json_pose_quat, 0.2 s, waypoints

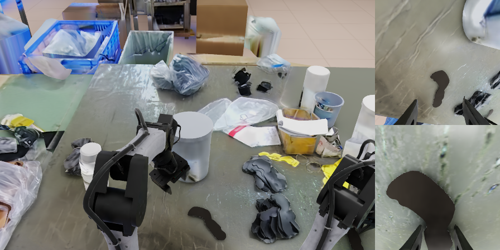R 315 -449 15, -6 4 -100, -11 -99 -3, 38. L 347 90 120, 23 -21 -95, 72 -62 31, 55. Camera -343 -8 856, 80 7 -59, 9 -100 0
{"right": {"position": [0.315, -0.449, 0.015], "rotation": [0.019, -0.998, 0.057, 0.032], "gripper": 0.038}, "left": {"position": [0.347, 0.090, 0.120], "rotation": [0.145, 0.899, 0.409, 0.061], "gripper": 0.055}}

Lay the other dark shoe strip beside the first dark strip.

{"right": {"position": [0.327, -0.444, 0.050], "rotation": [0.003, -0.998, 0.059, 0.005], "gripper": 0.033}, "left": {"rotation": [0.144, 0.899, 0.409, 0.061]}}
